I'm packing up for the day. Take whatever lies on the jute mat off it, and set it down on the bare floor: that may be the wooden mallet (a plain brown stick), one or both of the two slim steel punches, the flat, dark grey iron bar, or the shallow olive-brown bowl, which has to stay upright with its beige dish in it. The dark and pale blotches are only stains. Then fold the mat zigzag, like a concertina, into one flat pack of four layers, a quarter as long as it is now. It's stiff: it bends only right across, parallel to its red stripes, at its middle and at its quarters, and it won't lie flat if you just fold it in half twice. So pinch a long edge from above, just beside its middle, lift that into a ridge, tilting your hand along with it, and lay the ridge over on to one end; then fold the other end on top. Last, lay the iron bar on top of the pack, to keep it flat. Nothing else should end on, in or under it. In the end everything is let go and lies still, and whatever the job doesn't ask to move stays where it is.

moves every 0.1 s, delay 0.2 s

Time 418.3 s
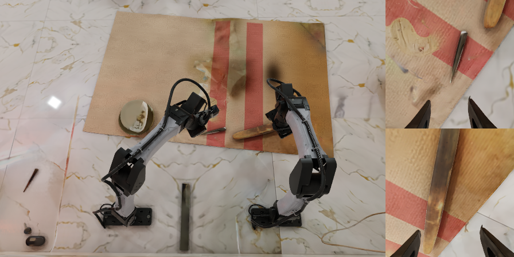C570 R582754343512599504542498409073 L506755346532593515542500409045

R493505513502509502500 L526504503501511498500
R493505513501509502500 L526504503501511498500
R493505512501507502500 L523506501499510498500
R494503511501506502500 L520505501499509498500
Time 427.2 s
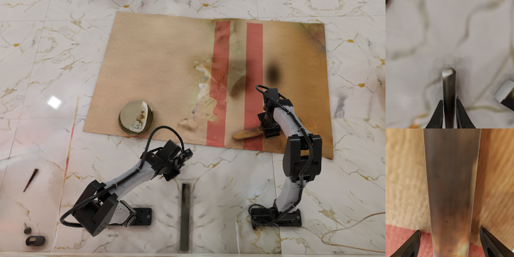C570 R578777349509600500524498403073 L475776304524597509552494415014

L511486521510499493490
L511486521509499493490
L511488522509499493490
L511489521508499494490
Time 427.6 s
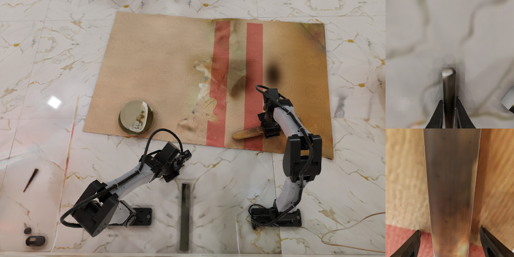C570 R578777349509600500524498403073 L475778304526596511553495415014

L509492519507499495490
L507495517506499496490
L506497515506499497490
L505498514505499497490
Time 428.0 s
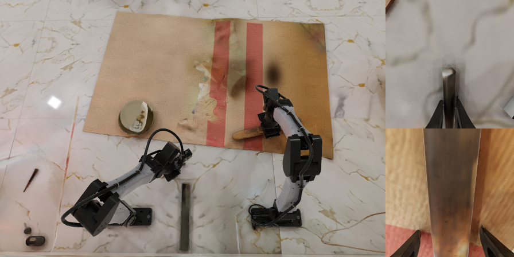C570 R578777349509600500524498403073 L477778306529595514553496415014

L504498512504499498490
L503498511504499498490
L502498511503499498490
L502498511503499499490
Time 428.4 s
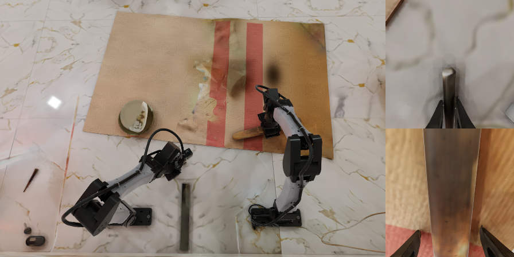C570 R578777349509600500524498403073 L477778307530594516553497415014

L502498510503500499490
L502498510503500499490
L502498510503500499490
L502498510503500499490
L502498510503500499490
L502498510503500499490
L502498510503500499490
L502498510503500499490
L502498510503500499490
R500500500500500500460 L502498510503500499523
R500500500500500500460 L502498510503500499523
R500500500500500500460 L501498511503499499517
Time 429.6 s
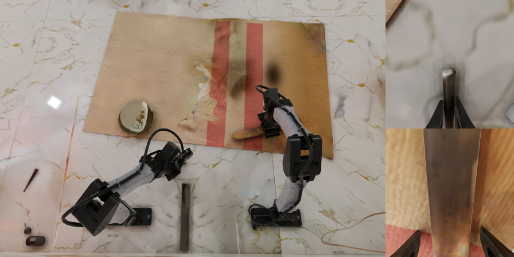C570 R578777349509600500524498403051 L478778307531594515553497415019

R500500500500500500462 L499498511504499500500
R500500500500500500463 L499498511504499500500
R500500500500500500463 L499498511504499500500
R500487499 L499491511504499500500
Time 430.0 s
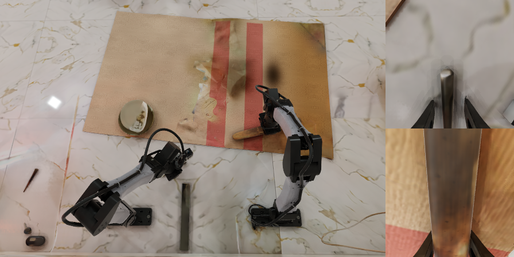C570 R578777349509600500524498403038 L478778307532594515553496415035

R500475499 L499483511504499500500
R494460492501496501490 L500469513505499500500
R487446492505493501490 L502455516506498499500
R480449486509489501490 L508448527510497497500
R476457483511487502490 L515442540514495494500
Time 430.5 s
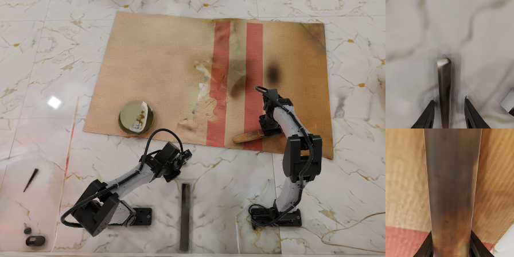C570 R576773343510599491525489404038 L473778302523597507553493416035

R476472472507486502490 L516441544516493493500
R484485478504490501490 L514450539515494493500
R484488478504490501490 L511455540515493494500
R482488475505489502490 L508458541514492496500
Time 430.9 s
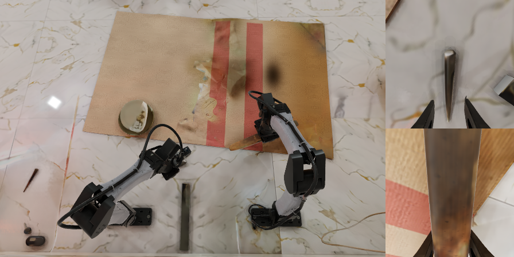C570 R569765334510599497538493408038 L473770306520598509557496418035

R478486468505486502490 L507458545515490497500
R483486479505490502490 L508463540514492496500
R483487479505490502490 L506468539513491497500
R482490474504489502490 L505469540512490499500
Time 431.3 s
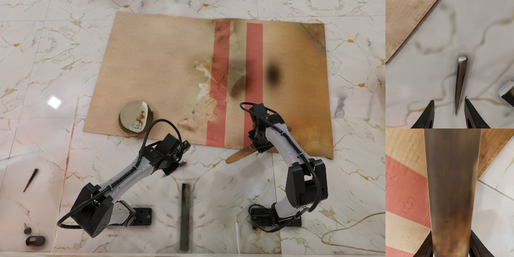C570 R563765325510600499548494413038 L473766311516598514563501422035

R478490467504487502490 L505469543512489499500
R483489478505490502490 L506469540513491498500
R483490479505491502490 L505470539513491498500
R481492475504490502490 L504470540513491499500
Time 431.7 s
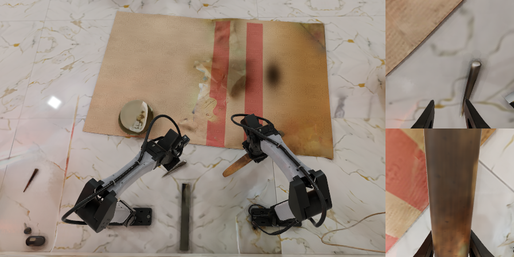C570 R556764315510600500560494420038 L471766315509598516569506427035

R478492468503489502490 L503470544513489499500
R484491478504493502490 L504470539513491498500
R485492477504494503490 L504470539513491498492
R483493472503492502490 L503470540513491499492
